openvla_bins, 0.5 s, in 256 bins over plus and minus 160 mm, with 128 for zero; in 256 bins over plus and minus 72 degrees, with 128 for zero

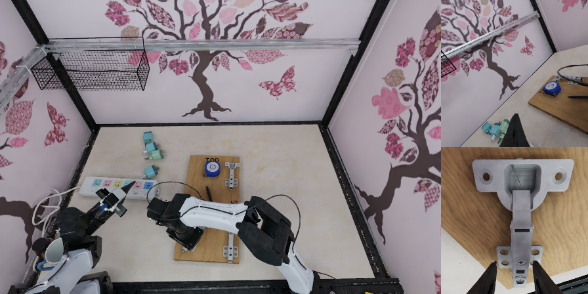R -112 320 828, -1 63 77, 85 41 -33, 41. L -278 117 762, 64 -65 41, 69 72 6, 0. Camera 883, -1 -63 -77

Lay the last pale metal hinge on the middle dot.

126 129 128 128 128 128 100 128 128 128 128 128 128 0
